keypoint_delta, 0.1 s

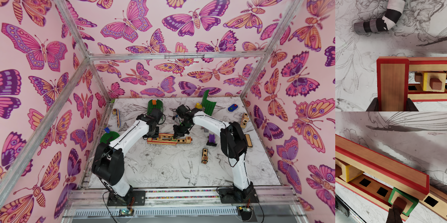R 38 816 436, -49 86 -16, 82 51 26, 0. L -119 770 427, -13 95 28, 99 13 0, 31. Camera 888, -1 78 62, 100 1 0

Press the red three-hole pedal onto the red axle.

R502522500511506494512504493 L502506504469498495530505495
